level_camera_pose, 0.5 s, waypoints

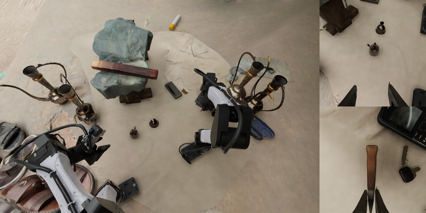R 250 778 419, 14 97 18, 81 -1 -59, 10. L -233 644 177, 49 70 52, 74 -2 -67, 44. Camera 823, 0 88 48, 100 0 0
R562694355514597518581499441010 L442661294549570552574498433044

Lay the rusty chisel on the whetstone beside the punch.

R540691376496597525599500514000 L442661294549570552574499433045
